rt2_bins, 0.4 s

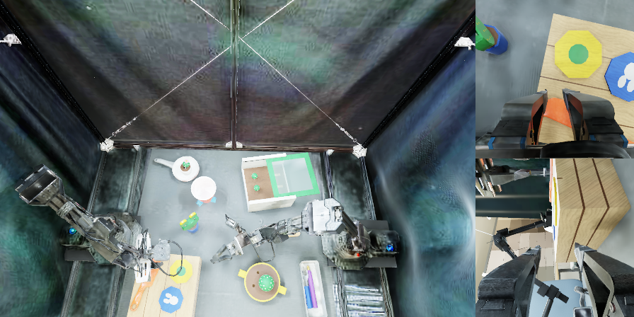R -88 62 93, -45 89 -5, 2 -4 -100, 35. L -94 246 140, 2 -40 -91, -99 -14 3, 18. Camera -210 -10 1220, 43 -1 -90, 2 -100 2

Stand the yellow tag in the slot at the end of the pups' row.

0 128 128 128 128 128 128 114 114 127 122 126 127 132 188
